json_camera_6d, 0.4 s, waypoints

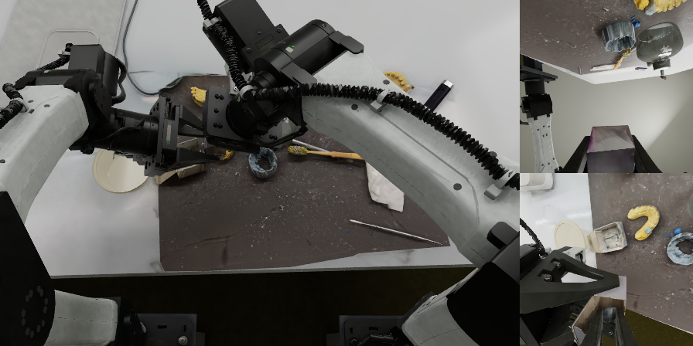R -56 -46 586, -45 26 85, 89 15 43, 12. L -73 -39 614, 88 14 46, 1 -97 26, 35. Camera 698, -1 -38 -93
{"right": {"position": [-0.056, -0.046, 0.586], "rotation": [0.015, -0.955, 0.295, 0.891, 0.147, 0.430], "gripper": 0.012}, "left": {"position": [-0.073, -0.039, 0.614], "rotation": [-0.478, 0.221, 0.850, 0.015, -0.966, 0.259], "gripper": 0.035}}

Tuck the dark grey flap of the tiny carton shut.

{"right": {"position": [-0.056, -0.047, 0.587], "rotation": [0.018, -0.956, 0.291, 0.891, 0.147, 0.429], "gripper": 0.027}, "left": {"position": [-0.073, -0.039, 0.614], "rotation": [-0.480, 0.221, 0.849, 0.015, -0.966, 0.259], "gripper": 0.033}}
